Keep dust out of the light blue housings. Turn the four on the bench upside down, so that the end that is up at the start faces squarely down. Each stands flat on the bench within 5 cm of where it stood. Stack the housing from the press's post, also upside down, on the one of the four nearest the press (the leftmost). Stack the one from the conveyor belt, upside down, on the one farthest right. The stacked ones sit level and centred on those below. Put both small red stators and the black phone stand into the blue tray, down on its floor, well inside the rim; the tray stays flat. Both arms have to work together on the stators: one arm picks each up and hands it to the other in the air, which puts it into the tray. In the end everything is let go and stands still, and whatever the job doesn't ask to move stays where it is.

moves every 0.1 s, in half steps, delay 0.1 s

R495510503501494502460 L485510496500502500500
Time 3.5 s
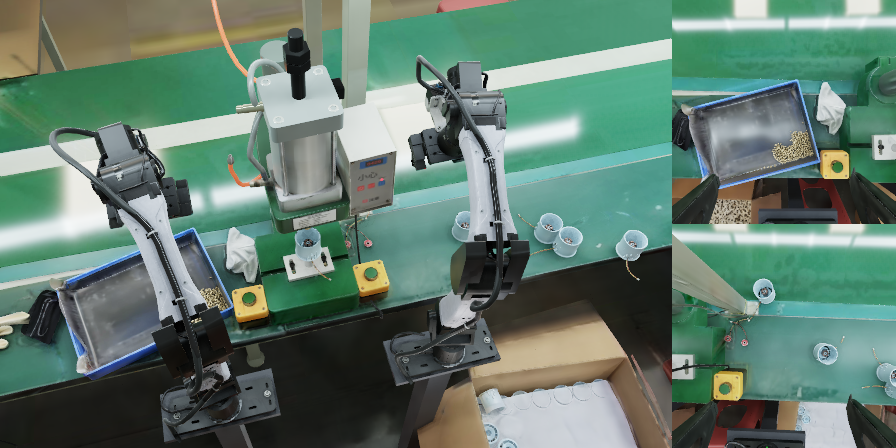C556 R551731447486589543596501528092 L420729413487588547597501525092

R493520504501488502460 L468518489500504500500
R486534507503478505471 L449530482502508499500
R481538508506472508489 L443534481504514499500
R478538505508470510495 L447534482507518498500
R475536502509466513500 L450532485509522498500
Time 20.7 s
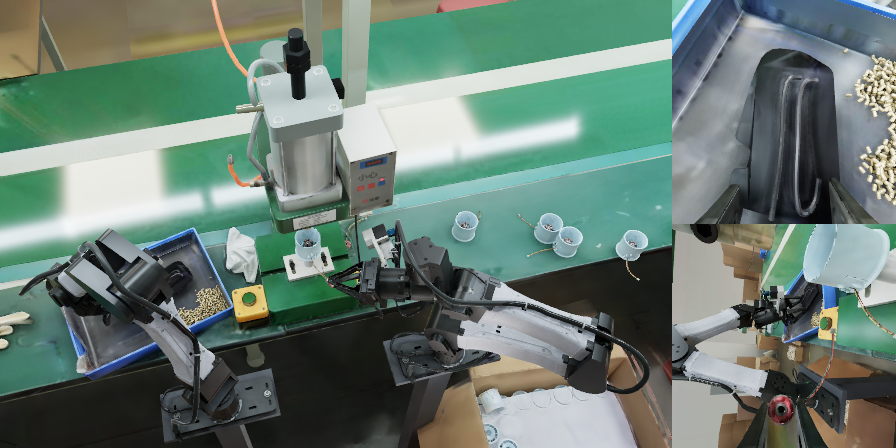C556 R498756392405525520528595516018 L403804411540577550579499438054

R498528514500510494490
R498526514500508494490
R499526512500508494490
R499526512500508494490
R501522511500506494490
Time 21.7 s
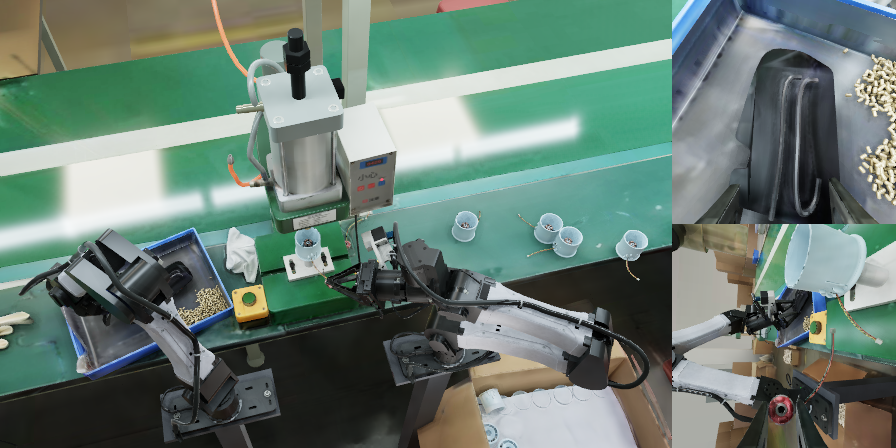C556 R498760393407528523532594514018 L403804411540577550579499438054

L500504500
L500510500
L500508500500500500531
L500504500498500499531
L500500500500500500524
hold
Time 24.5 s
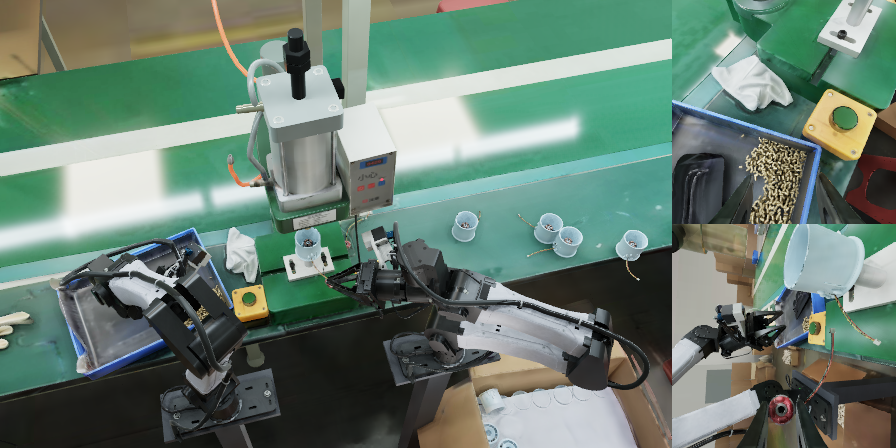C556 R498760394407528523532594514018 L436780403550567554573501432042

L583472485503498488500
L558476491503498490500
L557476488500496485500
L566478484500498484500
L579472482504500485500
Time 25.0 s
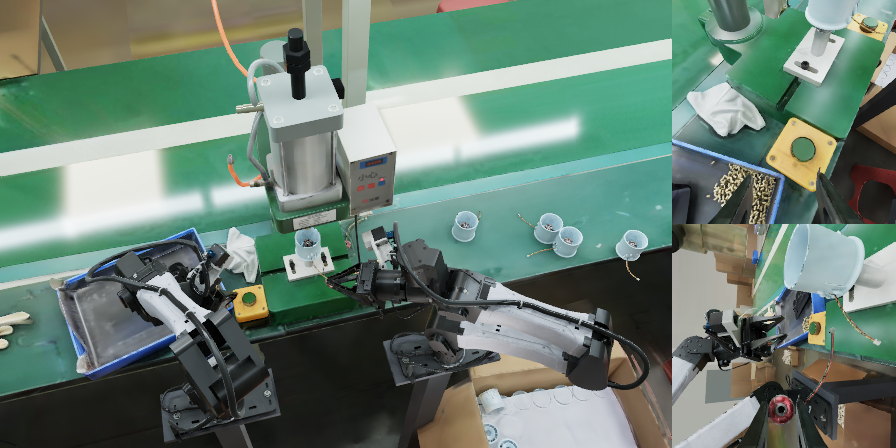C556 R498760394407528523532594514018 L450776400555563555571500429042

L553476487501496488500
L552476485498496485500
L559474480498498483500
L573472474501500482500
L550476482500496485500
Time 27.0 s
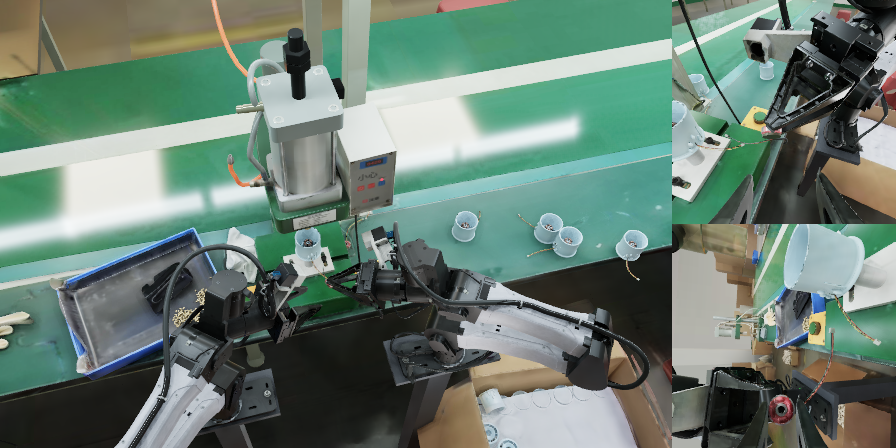C556 R498760394407528523532594514018 L492759386581534549553494416042

L502504523498488501500
L500504523498488501500
L495504519498486501500
L492504516499488502500
L492502514500488500500
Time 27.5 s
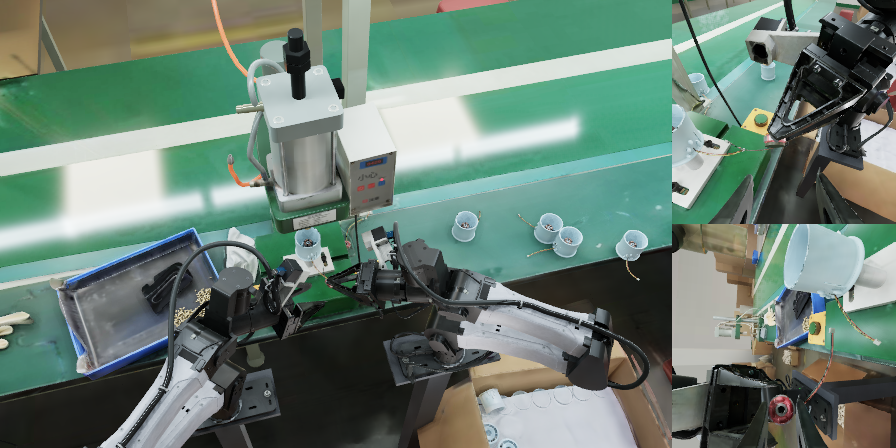C556 R498760394407528523532594514018 L494760387580534549554493416042

L492502514500488500500
L491502512499490502500
L491502512499490502500
L491500510500492500500
L494500509500494500500
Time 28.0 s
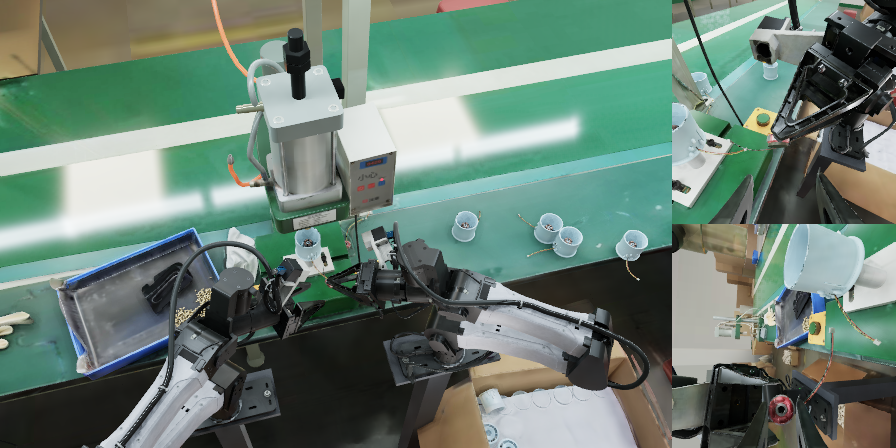C556 R498760394407528523532594514018 L493760388579535551556493417042

L497498505
hold
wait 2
L506498508
L513498512
L517500513
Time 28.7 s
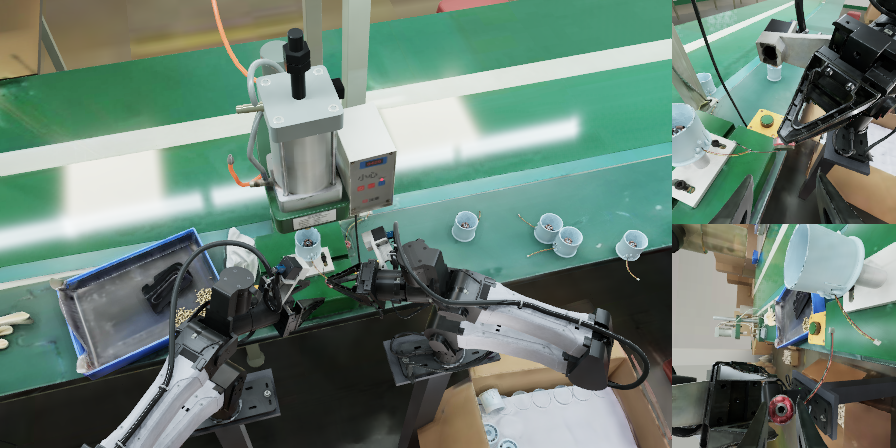C556 R498760394407528523532594514018 L493759390578534552558493418042

L513502507
L511502505
L514498504
L514500502
L514500504
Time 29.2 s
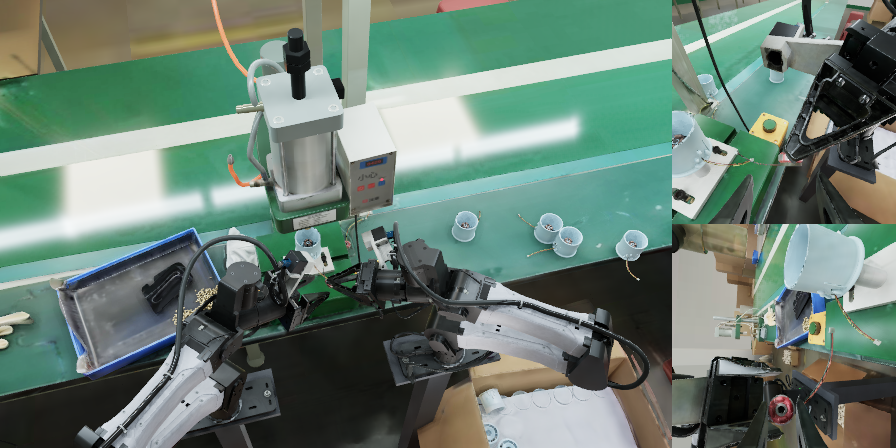C556 R498760394407528523532594514018 L496759392578534553558493419042

L515500504
L514500502
L509500498
L505498497
L505496497
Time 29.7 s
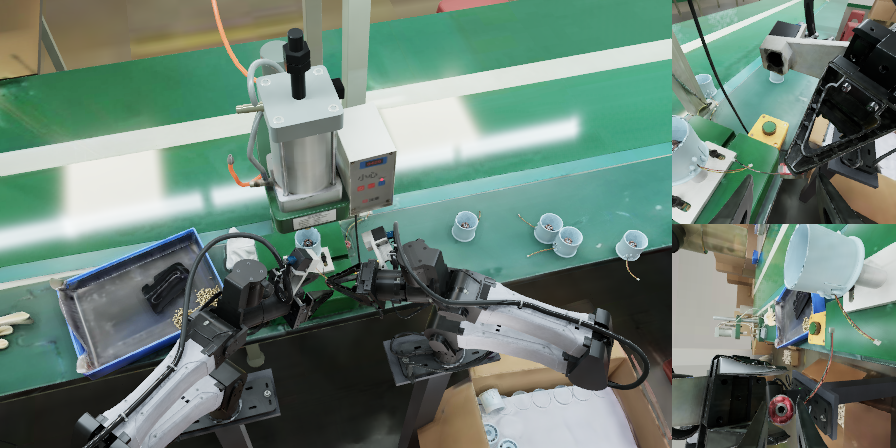C556 R498760394407528523532594514018 L497760394577535553559492419042

L505496495
L505496495
L505496497
L502496499
hold
hold
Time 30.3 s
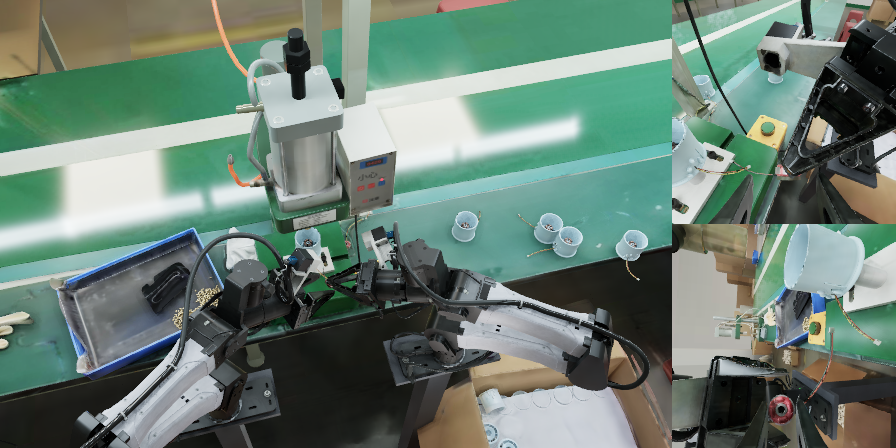C556 R498760394407528523532594514018 L498760393578535552558492419042

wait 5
L500498500502500501460
L500498500502500501460
L499496502502498501483
L498498501500498500483
L498498501500498500483
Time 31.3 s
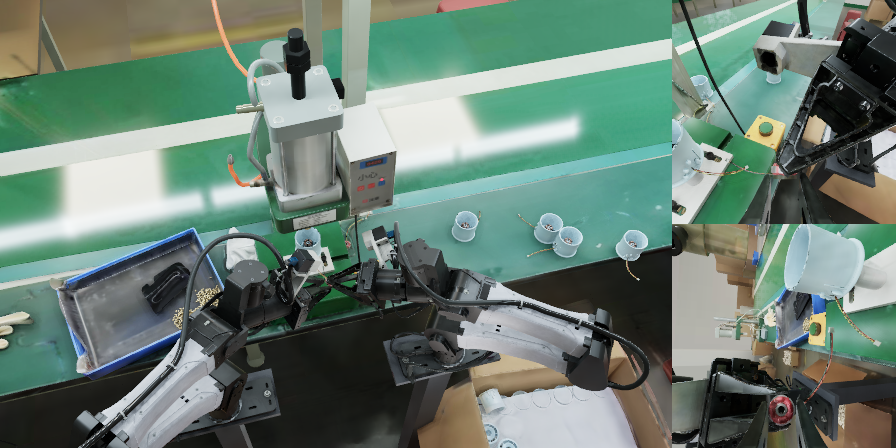C556 R498760394407528524532594514018 L498760393578535552557493418017

L498498501
L498496501
L498496501
hold
hold
hold
hold
L499496502
hold
L499498502
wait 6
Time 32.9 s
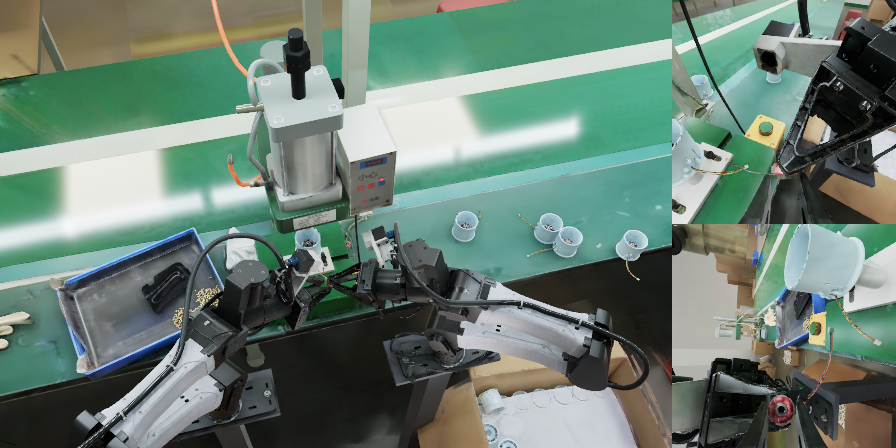C556 R498760394407528524532594514018 L498760393578535552557492418017

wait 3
R500502500500500500533
R500502500500500500533
R500502500500502500523
L503498495
R501502504 L506498493501506498490
R501502504 L506498491501506498490
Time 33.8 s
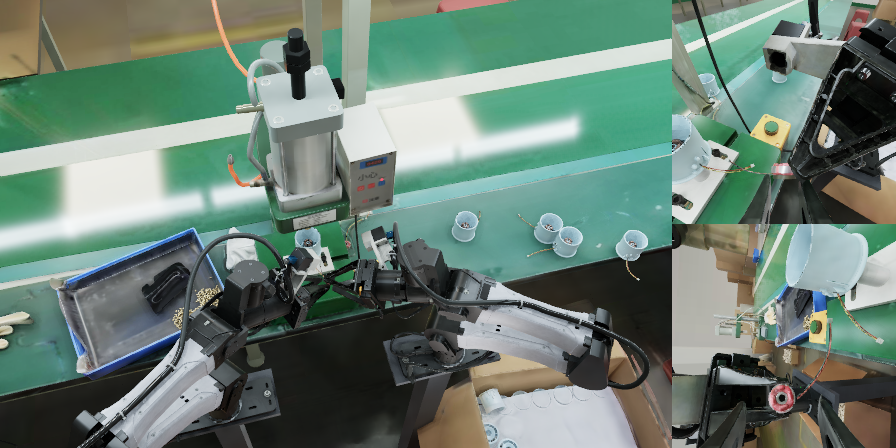C556 R498760393407528523532594514050 L497760394576535554560493420017

R518496501 L506500491500506500490
R538492496 L504502493
R548484498509496496485 L490508485
R549470503518488494485 L477514477
R541482501530474489493 L460522473496502509490
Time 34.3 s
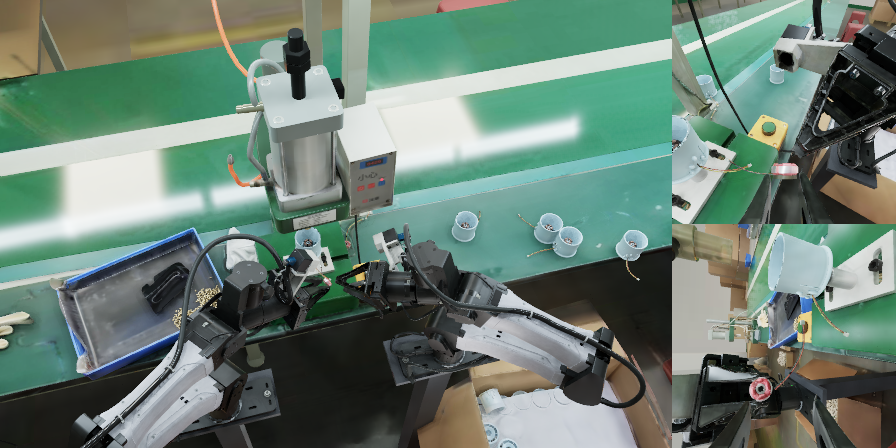C556 R505761395410533527537592512039 L497759392577534553559492420017

R533496486537460487500 L451536475491502518490
R519512484543448485500 L443536481488502528490
R507518489547442488500 L438522484493504533490
R502516507552440491500 L435520487494506538490
R503512521555442494500 L434528491491508541490
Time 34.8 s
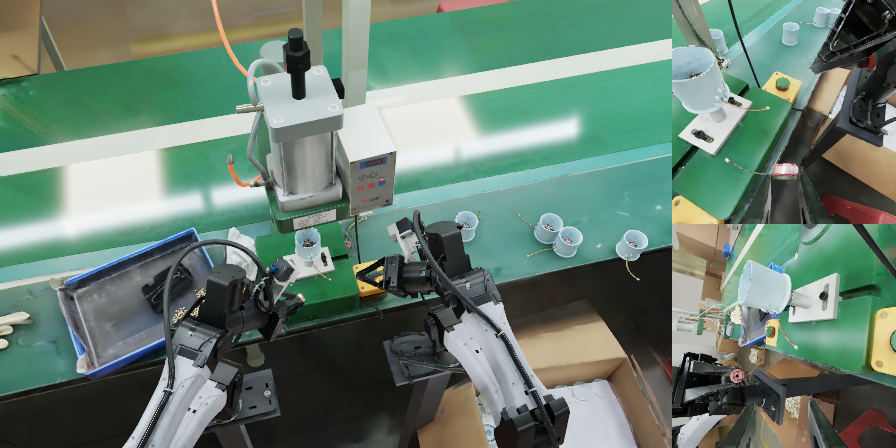C556 R514767401413544525550582528035 L483767388566554552565492425017

R498498514548454500500 L458520495496512530490
R502492523551458501500 L454518500499514529490
R509494537552462499500 L442522499493512533490
R509496537539470500500 L452520500495510528490
R512498542542468499500 L448518503495514528490
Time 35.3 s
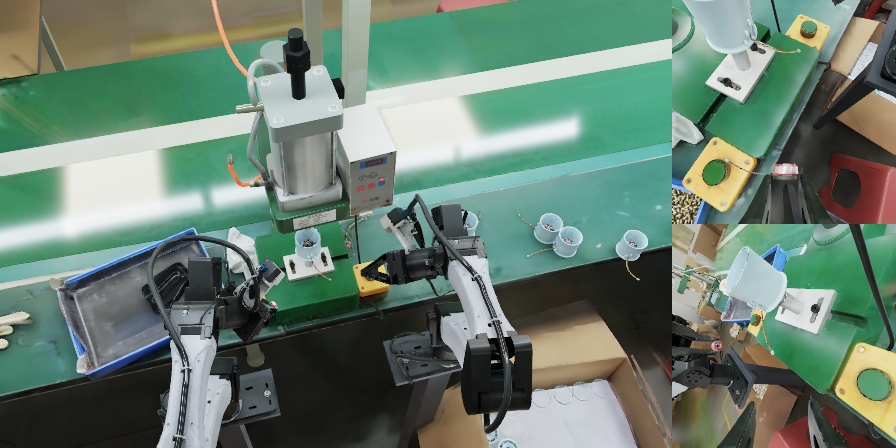C556 R516772407412546513545570555035 L470773387552572546568499426017

R515496552546468500500 L433520503490512530490
R514496549541472501500 L436520506490510528490
R514500547539472500500 L433520505490512530490
R516498550539474500500 L423520502487512532490
R518500557537474500500 L415522502483510533490
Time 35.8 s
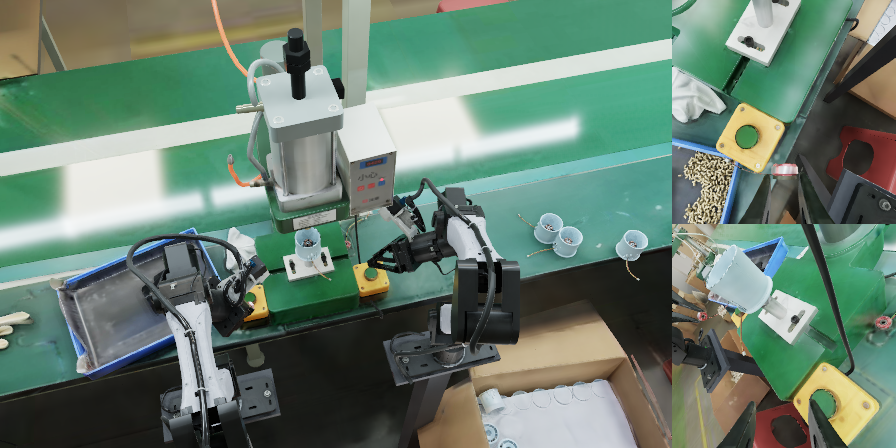C556 R520775417413549507537557573035 L457775389540583539567503426017

R518508557533474498500 L411524501481512532490
R518508557534474497500 L409522499479512532490
R520512557534474497500 L407522498480512530490
R515506539525482498500 L436518493484510523490
R513510538523482498500 L436518493484510523490
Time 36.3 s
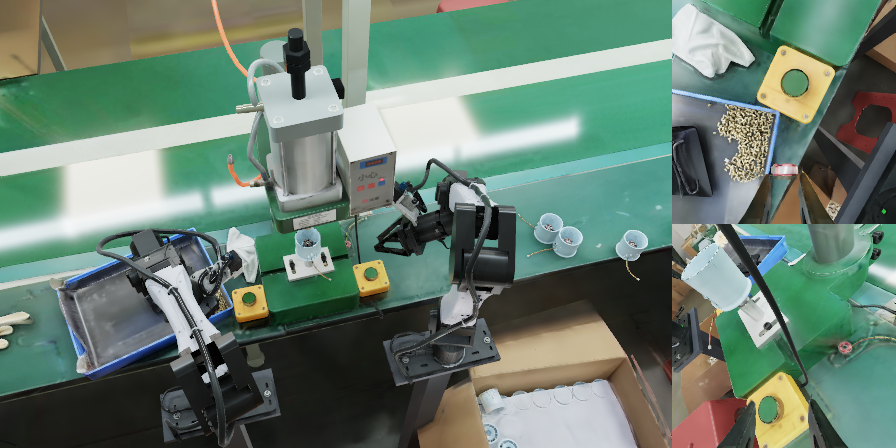C556 R523778428414550502525541588035 L440779391525593528564506424017

R512510542523482498500 L424518497484508523490
R515516554523480498500 L408518503481506526490
R513512537517484498500 L433516497483506518490
R509514536517484498500 L434518493482506520490
R506516539518482496500 L424518497482506522490
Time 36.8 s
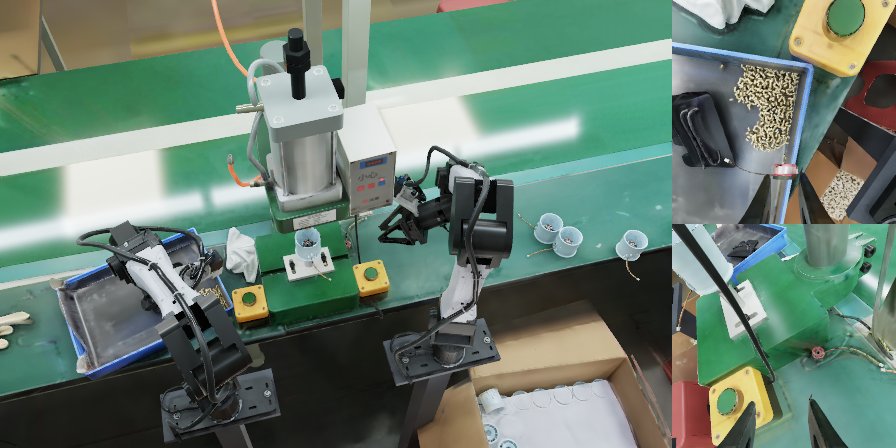C556 R525780436415553498515527595035 L427782393514597519562506421017

R504520547519478497500 L409522499477506523490
R502516532513482497500 L434520493481506518490
R495518526513480497500 L432520490479506517490
R490520524514478495500 L425522493478506519490
R484526529516474496500 L410526497475504522490
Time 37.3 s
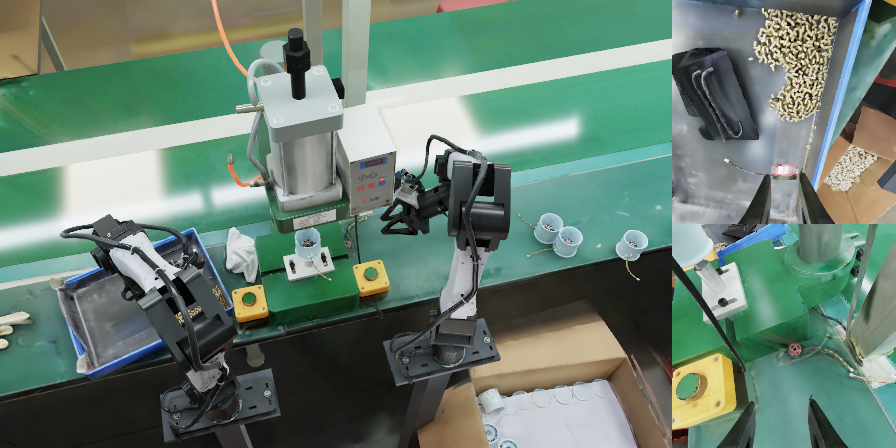C556 R526784444418557495504516599035 L412785395503599510559506419017

R489522520511482497500 L435522489479504517490
R477526515511480497500 L435526487476504519490
R467530514512476493500 L428532491474504522490
R461534515512474493500 L423536494471504525490
R456536503508476492500 L441540487472504521490
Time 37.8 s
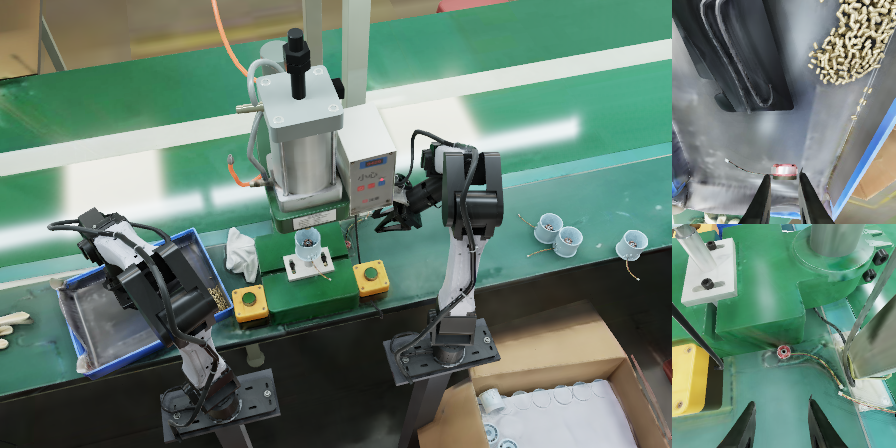C556 R522789448422562488489506599035 L398789397490599500556506418017

R456534495506480493500 L458536485477504517490
R455530490504482493500 L473534485480504511490
R464526488500488494500 L482532483481502509490
R474528489495494497500 L492534481484502506490
R484530490492500498500 L499534481487502503490
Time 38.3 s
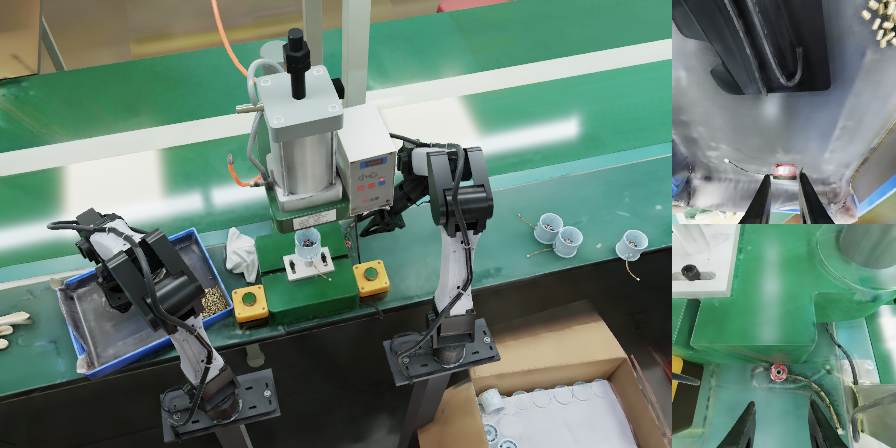C556 R513794448428567483475497597035 L390795398480598493555506417017

R489530489490502499500 L508536479488502499490
R491530481487502501500 L515540475485502496490
R493526478485502500500 L518544472485502494490
R495522478485502500500 L518544472485502494490
R497516481485502500500 L518544472485502494490
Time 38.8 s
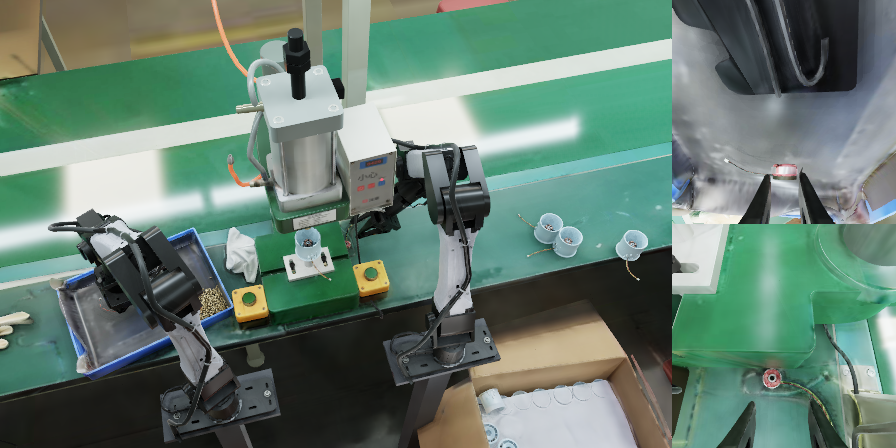C556 R511796449429568484474496596035 L388797399477597493555507417017

R497516481487502501500 L518538472485502494490
R496516482487502501500 L518532472487502494490
R497516481487502501500 L518528472487502494490
R498512485489502501500 L518526472487502494490
R496506491493502502500 L518526472487502494490
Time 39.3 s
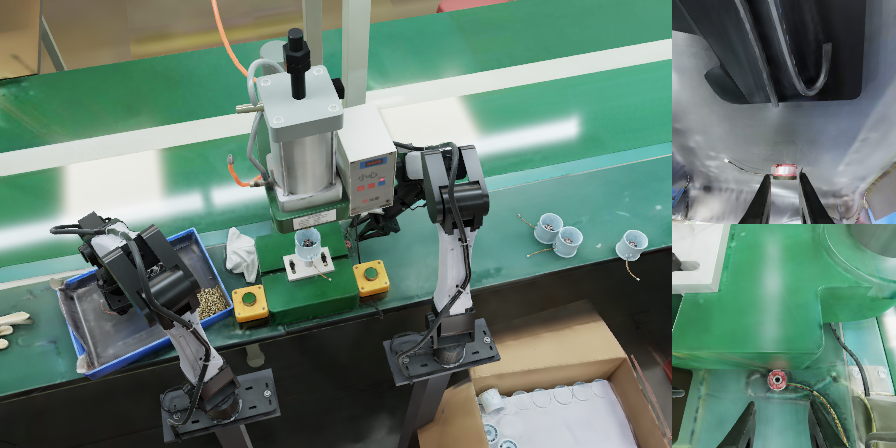C556 R511798447429568482474499597035 L388799399478597493555507417017

R497500497 L518526472487502494490
R497498497 L514520479488502497490
R496498499 L507512487492502498490
L503504495
L503502497
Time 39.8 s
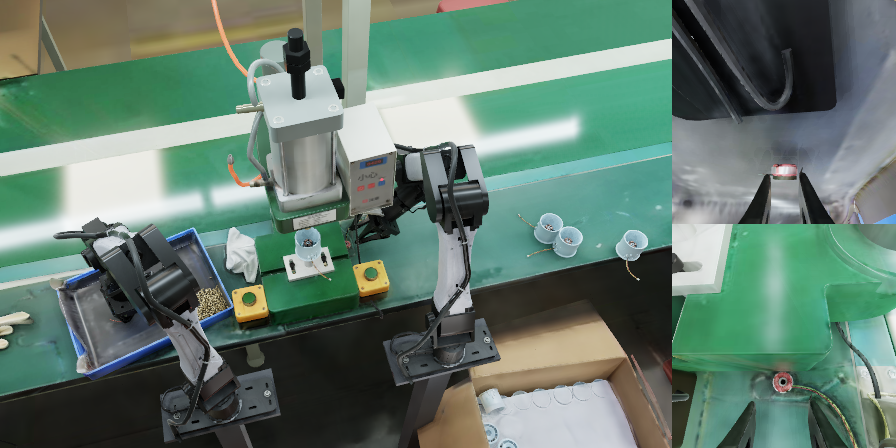C556 R511799446428567481475502597035 L389802396479597488555502416017

L504502499
L504502499
hold
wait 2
R494510498
R488520497
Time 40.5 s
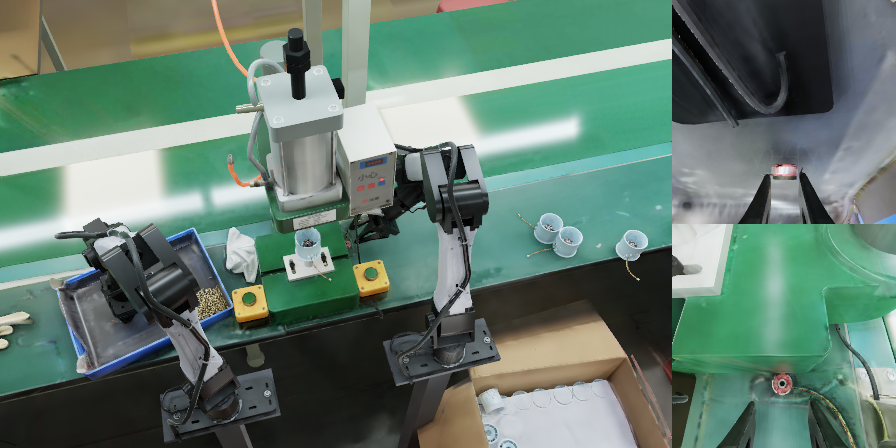C556 R510799447428567481475501597035 L390802396479597488554501416017

R486524492
R490516491
R493512494
R494510498
R492514498
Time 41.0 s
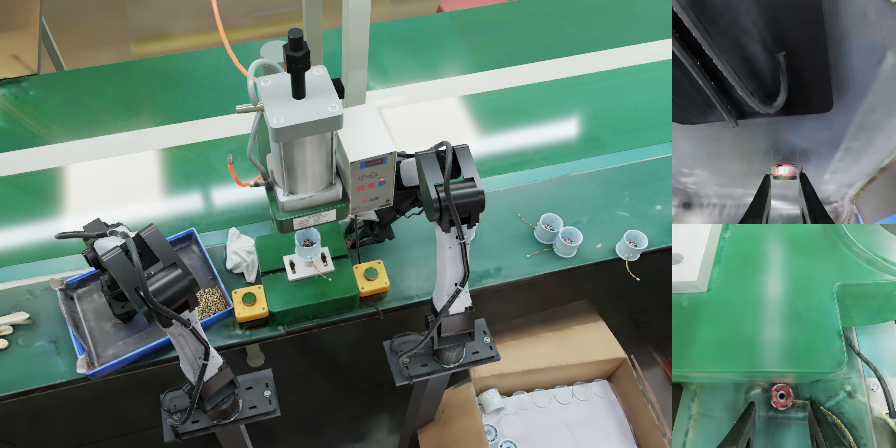C556 R508802446428567481475500597035 L390802396479597488554501416017

R495510497
R495510497
R494510498
R494510498
R497506497
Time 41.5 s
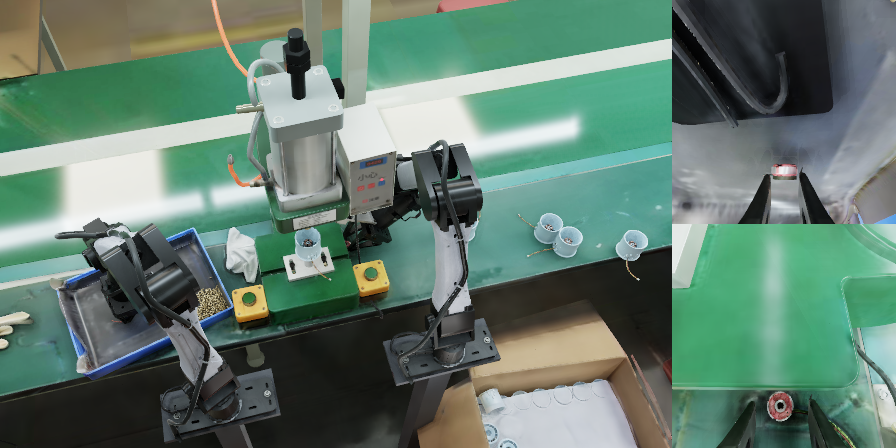C556 R507805445428567481475500597035 L390802396479597488554501416017

hold
hold
hold
R500500500500500500465 L500500500500498500525
R500500500500500500465 L500500500500498500525
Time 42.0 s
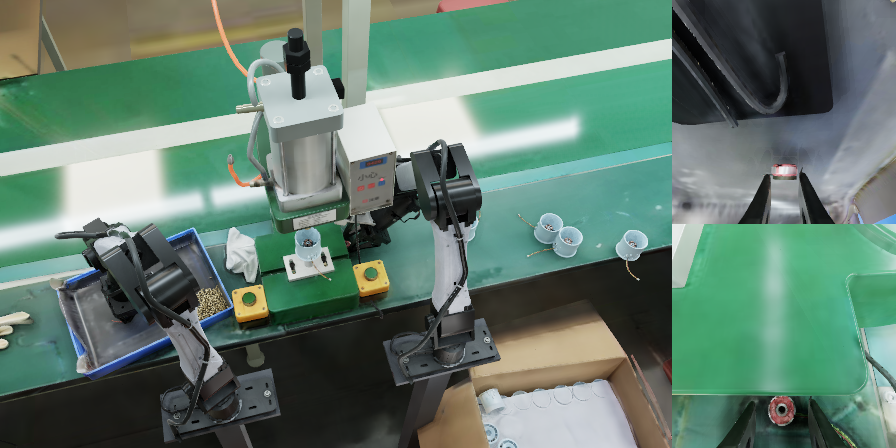C556 R506805445428567481475501597027 L390802396479597488554501416020

R500500500500500500483 L500500500500500500519
R500500500500500500483 L498498501
R500500500500500500483 L500498500
L498498501
R510484503 L498498501
R517468505
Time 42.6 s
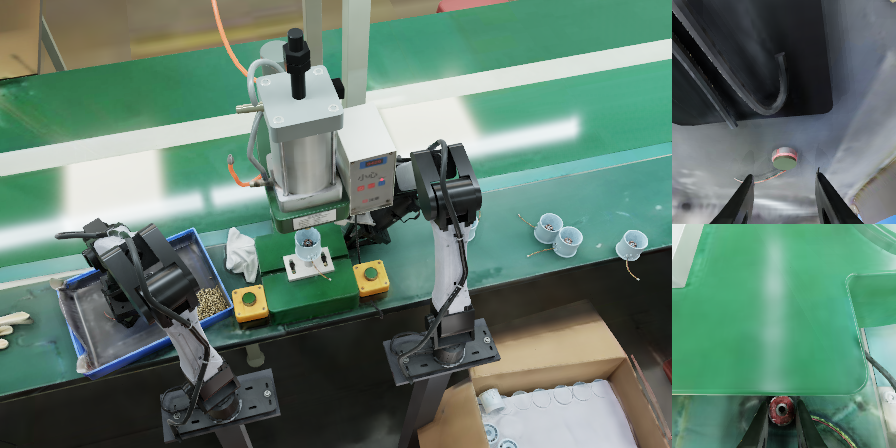C556 R506805445428567480475502597018 L390802396479597488554501416041

R536450514499506504490
R550434532504512507490
R562420539507522514490
R565414536506528518490
R546430529508522517490
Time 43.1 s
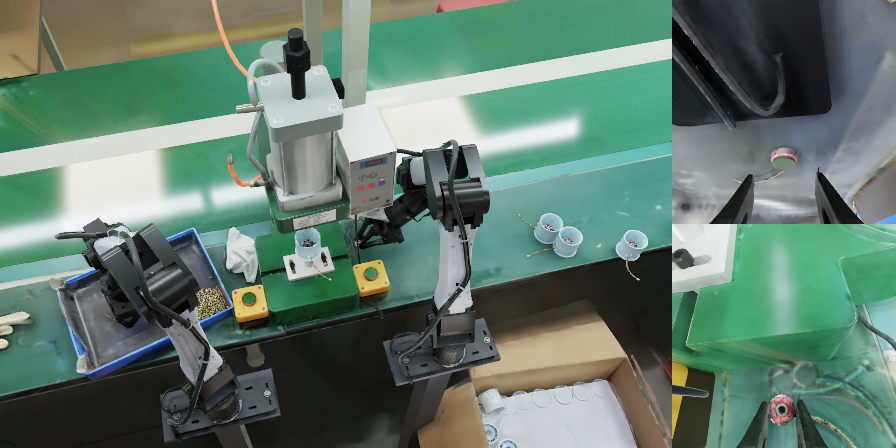C556 R515800443426563478483514598018 L390802395480597487554501416041

R540432513504524516490 L498478501
R541426492496530515490 L498458501
R544416474488538515490 L502428509509498498500
R538416467484542514490 L504404516519496499500
R521428458482540512490 L526412517529494491500
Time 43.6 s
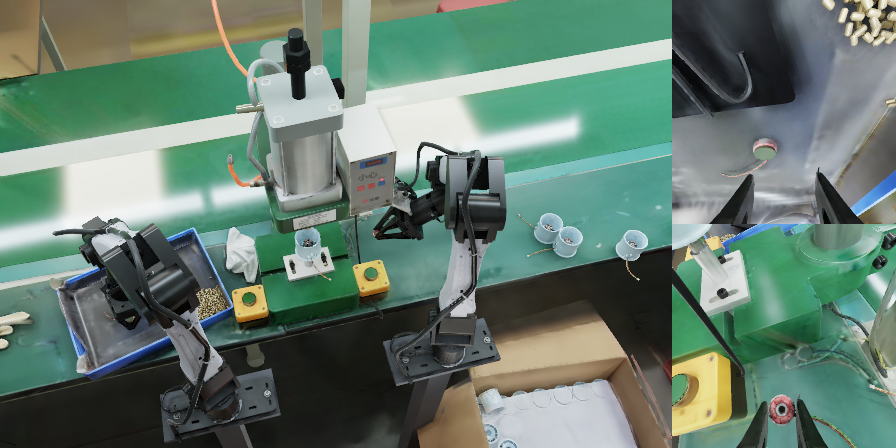C556 R524788441417555490502520598018 L393798393485597483554494416041

R510438453480538511490 L551432518536494483500
R504450460483532510490 L556456515532494480500
R498460462481530509490 L565466511531494477500
R490466458479530509490 L580472502527492474500
R486466453477532508490 L594474496527492470500
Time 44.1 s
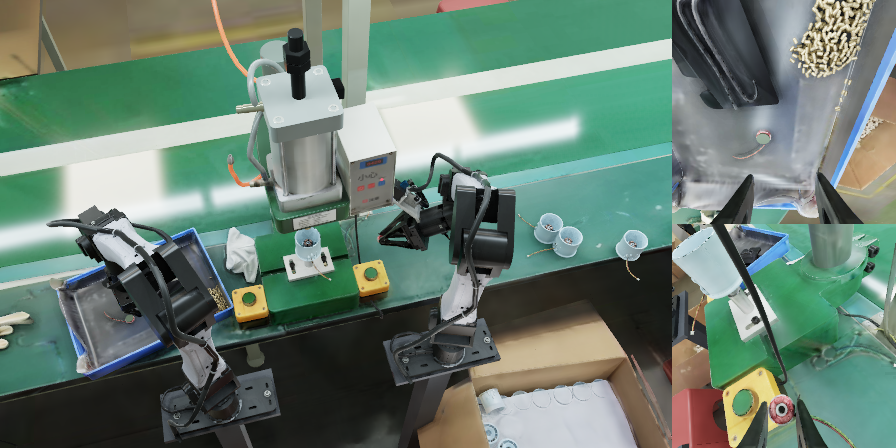C556 R525779431413550501520533592018 L402786394495600497555501416041

R489472470484524506490 L570482502523492477500
R485474471481522508490 L571484504523494477500
R477480463479522509490 L583484499521494475500
R470476451475524510490 L598478497524494473500
R479478463479520509490 L576482503522494479500
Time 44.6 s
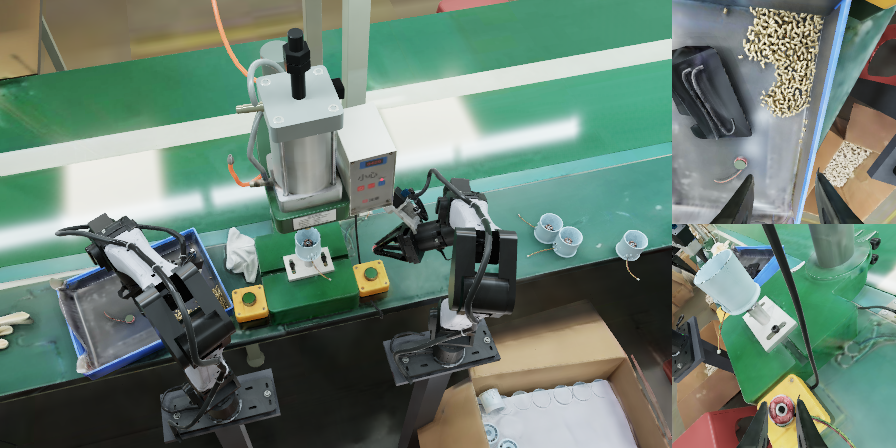C556 R521775422412547509532542585018 L416782392509599508558502419041

R478480465473520509490 L578482502521494476500
R475484462471520509490 L585484498520494472500
R471480453470522511490 L599480495522496471500
R480484466473520509490 L577484500519496476500
R481488468469522508490 L579484500519494474500
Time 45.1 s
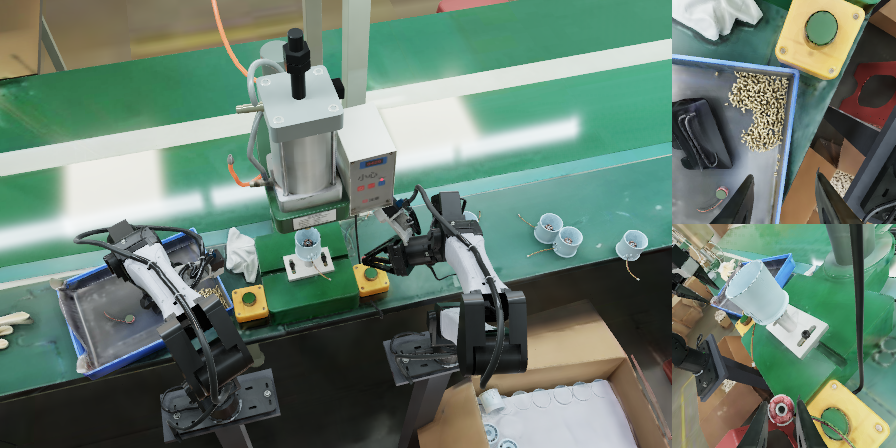C556 R515772413410543513536553576018 L431778391520596519559504419041

R480488468467522508490 L586484496518494470500
R479486461465524507490 L599478493521494468500
R487490478470524504490 L577482498517494474500
R490492483468526504490 L578482496516494469500
R486490482467528506490 L585482491517494467500
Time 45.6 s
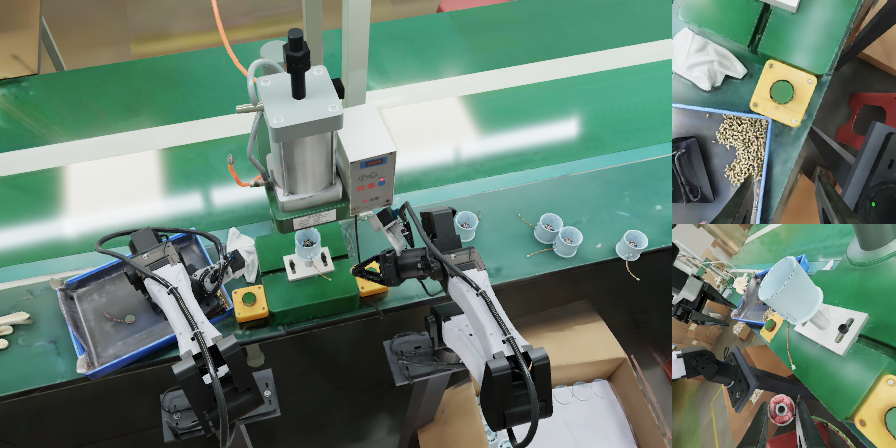C556 R510768405408538512536567565018 L445775390532590530560505420041

R483484477467528508490 L598478489520494464500
R493492494472526503490 L572482492514494471500
R494490500470532504490 L572480494511492466500
R488484497469532508490 L580478494514494462500
R489478493473530509490 L581476490514496462500
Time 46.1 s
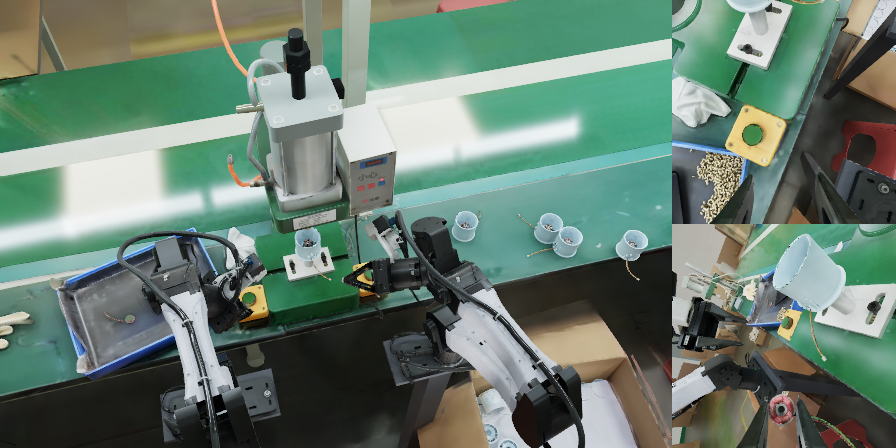C556 R506765397407535511536579550018 L459771388544580540561506421041

R490478499466536512490 L584472487514496456500
R489474503463540513490 L586472488513496452500
R493478513470538511490 L568476485507496458500
R498482524470544511490 L567476482500494454500
R497480526474544514490 L567478489502496453500
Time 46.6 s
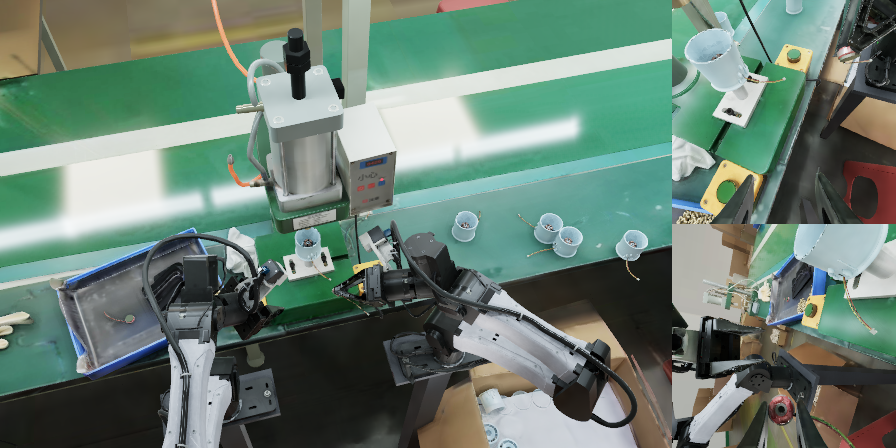C556 R501762390406532510533590530018 L475764387561562550559507420041

R500480525482536514490 L551486487500496461500
R496490538488534507490 L539494492493492465500
R489494541497528505490 L535496501498492468500
R487498532499520502490 L531496502499494471500
R495506526501516498490 L523504508495490480500
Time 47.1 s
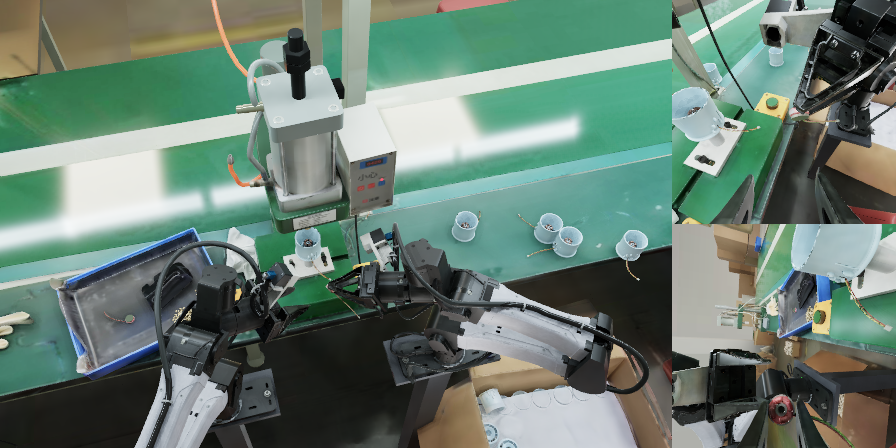C556 R498759391405528517530594515018 L487759385576540551556500417041

R502500523502516501490 L519506513495490486500
R505496520504514501490 L515506514496492491500
R505494520506512502490 L508510519495490495500
R505494520506512502490 L508510517497492497500
R505494520506510502490 L510514515496494499500
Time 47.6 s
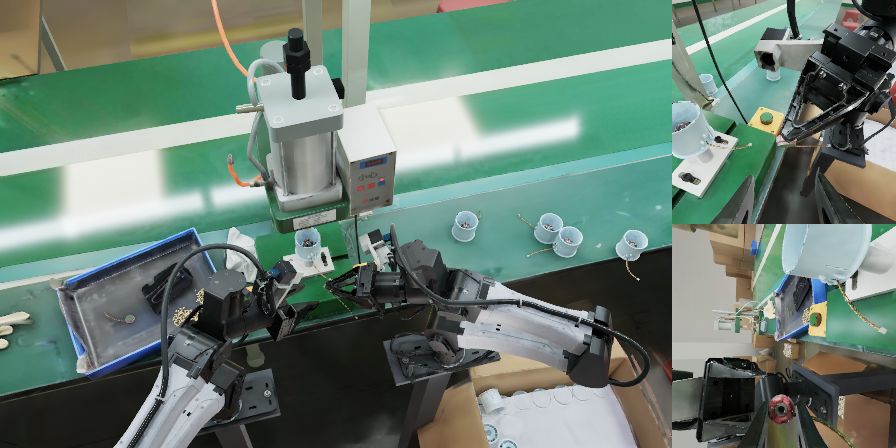C556 R498761391406529519532594513018 L491758387579534552557495418041

R504494516506510502490 L510512515498494499500
R504494509504506501490 L508512517498494499500
R502494509503504503490 L505512512
R501494502 L500512508
R500496500 L498512506
